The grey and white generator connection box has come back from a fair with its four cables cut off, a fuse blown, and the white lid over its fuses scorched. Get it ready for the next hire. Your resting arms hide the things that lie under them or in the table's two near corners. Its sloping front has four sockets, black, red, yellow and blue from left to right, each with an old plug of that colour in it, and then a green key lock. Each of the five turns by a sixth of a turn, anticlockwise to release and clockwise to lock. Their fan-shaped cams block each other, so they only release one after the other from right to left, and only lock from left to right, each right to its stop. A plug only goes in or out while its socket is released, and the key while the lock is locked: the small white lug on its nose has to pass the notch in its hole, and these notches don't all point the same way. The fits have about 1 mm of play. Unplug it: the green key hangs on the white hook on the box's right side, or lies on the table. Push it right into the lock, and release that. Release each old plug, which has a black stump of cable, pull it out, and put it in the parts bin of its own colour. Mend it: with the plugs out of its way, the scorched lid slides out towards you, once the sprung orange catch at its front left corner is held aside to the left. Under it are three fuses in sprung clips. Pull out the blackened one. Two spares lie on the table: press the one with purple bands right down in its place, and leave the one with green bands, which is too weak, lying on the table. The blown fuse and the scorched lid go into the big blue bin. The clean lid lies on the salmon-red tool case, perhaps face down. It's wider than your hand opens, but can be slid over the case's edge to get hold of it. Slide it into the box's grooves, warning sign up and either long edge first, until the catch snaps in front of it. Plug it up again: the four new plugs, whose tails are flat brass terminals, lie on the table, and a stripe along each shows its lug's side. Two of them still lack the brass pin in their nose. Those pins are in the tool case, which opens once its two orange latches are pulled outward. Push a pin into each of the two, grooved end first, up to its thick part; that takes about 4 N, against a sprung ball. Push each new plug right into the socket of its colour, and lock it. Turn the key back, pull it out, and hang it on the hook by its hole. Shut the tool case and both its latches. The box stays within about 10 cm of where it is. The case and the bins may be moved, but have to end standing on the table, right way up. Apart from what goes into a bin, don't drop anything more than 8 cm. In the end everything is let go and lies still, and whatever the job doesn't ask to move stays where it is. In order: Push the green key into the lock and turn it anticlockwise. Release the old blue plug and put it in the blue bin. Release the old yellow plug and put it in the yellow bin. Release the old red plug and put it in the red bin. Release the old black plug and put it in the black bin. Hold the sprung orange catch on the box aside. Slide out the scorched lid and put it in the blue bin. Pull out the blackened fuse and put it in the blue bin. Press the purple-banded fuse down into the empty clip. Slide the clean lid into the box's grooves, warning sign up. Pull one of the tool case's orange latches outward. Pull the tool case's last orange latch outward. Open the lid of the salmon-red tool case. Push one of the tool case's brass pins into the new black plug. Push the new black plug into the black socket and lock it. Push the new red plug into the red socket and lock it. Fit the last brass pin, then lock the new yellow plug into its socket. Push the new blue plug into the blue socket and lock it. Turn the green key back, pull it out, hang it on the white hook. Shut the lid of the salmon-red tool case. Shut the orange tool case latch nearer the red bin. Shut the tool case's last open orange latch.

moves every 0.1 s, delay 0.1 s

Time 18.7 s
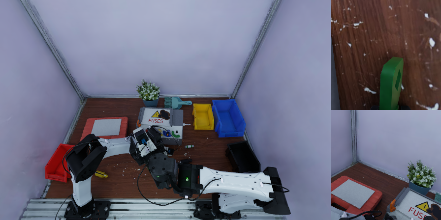C550 R475626330453506588587489548066 L497716353546587518478531408021

R499535490502501484500
R501535489502501484500
R502540487503500482500
R503544486503500480500
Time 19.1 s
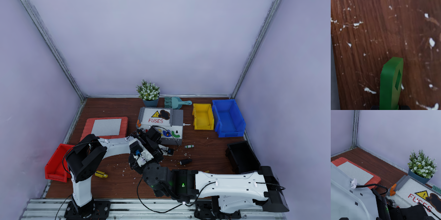C550 R474636326453513587584477549066 L497716353546587518478531408021

R505545486504500479500
R506540487504501480500
R508539487505501480500 L493488496
R510537488506501480500 L486476491
